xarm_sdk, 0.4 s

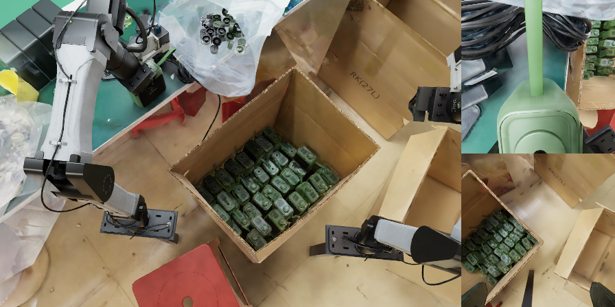R 267 -362 876, 47 -2 -88, 0 -100 2, 92. L 301 290 834, 24 -15 -96, -64 -77 -4, 49. Camera -99 47 1487, 34 3 -94, 9 -100 0
right.set_servo_cartesian([267.2, -361.7, 876.1, 178.6, -28.1, 0.9])
right.set_gripper_position(850)
left.set_servo_cartesian([300.6, 289.5, 834.1, -177.6, -16.4, -40.3])
left.set_gripper_position(448)

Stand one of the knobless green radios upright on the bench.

right.set_servo_cartesian([267.2, -361.7, 876.3, 178.6, -28.2, 0.9])
left.set_servo_cartesian([313.6, 281.2, 825.3, -180.8, -17.0, -39.8])
left.set_gripper_position(276)
